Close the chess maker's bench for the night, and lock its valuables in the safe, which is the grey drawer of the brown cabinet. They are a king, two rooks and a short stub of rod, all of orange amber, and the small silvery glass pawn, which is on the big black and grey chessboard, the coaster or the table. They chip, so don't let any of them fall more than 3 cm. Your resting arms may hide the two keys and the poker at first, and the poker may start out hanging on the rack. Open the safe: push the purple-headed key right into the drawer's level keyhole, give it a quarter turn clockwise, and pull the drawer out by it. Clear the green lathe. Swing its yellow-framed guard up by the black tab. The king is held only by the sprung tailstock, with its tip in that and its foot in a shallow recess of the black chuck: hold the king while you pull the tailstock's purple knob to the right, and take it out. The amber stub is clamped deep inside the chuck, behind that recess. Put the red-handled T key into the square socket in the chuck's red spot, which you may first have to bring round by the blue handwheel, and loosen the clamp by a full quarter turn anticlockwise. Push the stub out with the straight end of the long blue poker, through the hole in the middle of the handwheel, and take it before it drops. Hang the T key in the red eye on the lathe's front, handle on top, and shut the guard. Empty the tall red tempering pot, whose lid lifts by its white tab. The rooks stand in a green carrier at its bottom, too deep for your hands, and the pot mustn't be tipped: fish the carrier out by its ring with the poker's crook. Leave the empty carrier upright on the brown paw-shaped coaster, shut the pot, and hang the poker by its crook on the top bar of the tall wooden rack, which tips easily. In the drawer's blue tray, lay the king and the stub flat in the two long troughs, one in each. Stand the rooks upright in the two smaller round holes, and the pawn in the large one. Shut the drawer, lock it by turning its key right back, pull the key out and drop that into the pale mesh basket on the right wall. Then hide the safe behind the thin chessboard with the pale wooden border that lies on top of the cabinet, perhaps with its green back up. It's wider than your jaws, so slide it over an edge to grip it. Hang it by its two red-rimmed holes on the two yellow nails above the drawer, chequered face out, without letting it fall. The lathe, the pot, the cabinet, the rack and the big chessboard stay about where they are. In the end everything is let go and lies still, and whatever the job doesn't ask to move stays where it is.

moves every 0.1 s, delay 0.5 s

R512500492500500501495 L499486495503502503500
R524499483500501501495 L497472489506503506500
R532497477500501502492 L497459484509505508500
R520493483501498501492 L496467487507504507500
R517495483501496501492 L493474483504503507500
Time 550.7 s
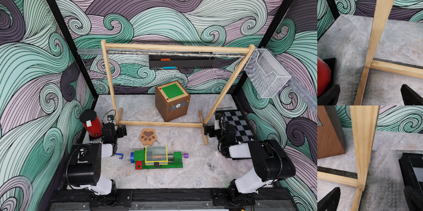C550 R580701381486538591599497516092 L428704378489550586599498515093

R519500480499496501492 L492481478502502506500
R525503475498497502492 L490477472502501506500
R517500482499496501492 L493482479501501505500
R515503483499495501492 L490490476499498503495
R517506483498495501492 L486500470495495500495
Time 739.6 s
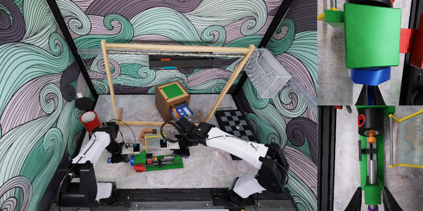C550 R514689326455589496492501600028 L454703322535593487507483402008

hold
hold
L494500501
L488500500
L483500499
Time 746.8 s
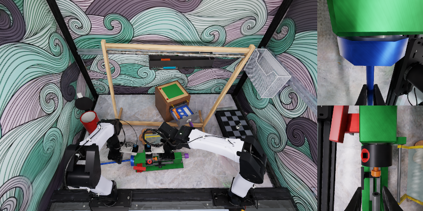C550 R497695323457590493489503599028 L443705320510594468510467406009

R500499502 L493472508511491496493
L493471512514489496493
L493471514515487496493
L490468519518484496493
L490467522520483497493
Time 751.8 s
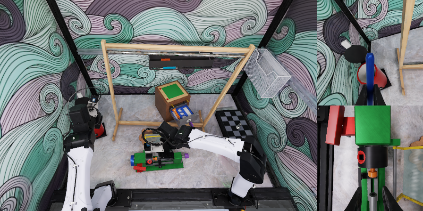C550 R496694324456590495491501600028 L413644362470544585590543509009

L475477516524474498493
L475478515524474497493
L475479513525474497493
L474479512526474496493
L475481511527475496493
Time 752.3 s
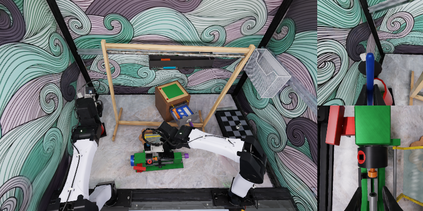C550 R496694324456590495491501600028 L407636371450525583584535541009

L477482509526477496493
L483485504522482497493
L489490500517487498493
L494494497513491498493
L496499497509493499493
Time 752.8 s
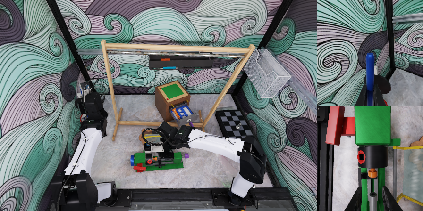C550 R496694324456590495491501600028 L399635379430511570571521567009

L498506498506494499493
L499512499503495499493
L499516499502496499493
L500518500501496500493
L500515500501496500493
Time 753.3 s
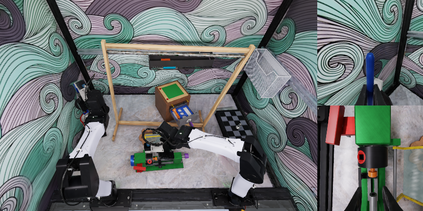C550 R496694324456590495491501600028 L394632381420501560560505580009

L500511500500497500493
L501508499
L501507498
L501507498
L501507498
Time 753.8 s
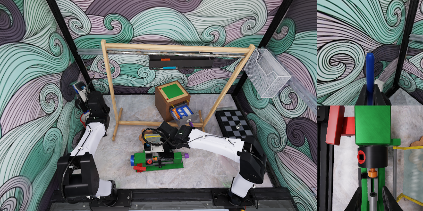C550 R496694324456590495491501600028 L394634381419499558558501581009

L501507499
L500505499
L499504500
L499502500
hold
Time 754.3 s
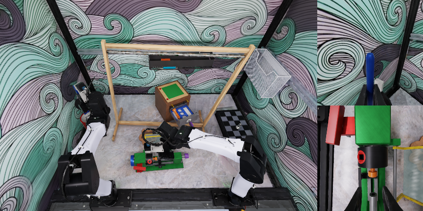C550 R496694324456590495491501600028 L393635381418499557557501582009

hold
hold
R495507500
R491514501
R488520502
